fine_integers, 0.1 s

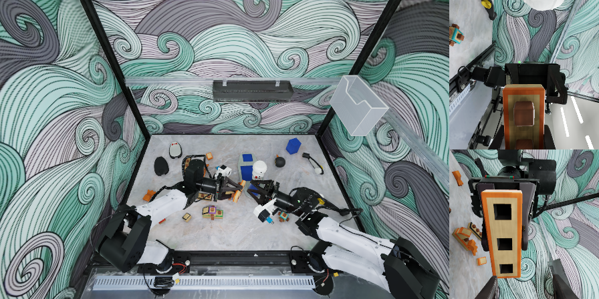R 213 -41 244, 44 90 6, 19 -15 97, 48. L 204 11 233, -19 -98 -8, 23 -12 97, 31. Camera -138 68 869, 66 -1 -75, 0 -100 0
21339,-4106,24366,6991,19360,21664,4820,20409,1124,23322,16601,514,-3348,3106

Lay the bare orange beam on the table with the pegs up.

20873,-5001,22279,7441,20026,21281,4780,20414,1256,23220,16626,586,-3386,0
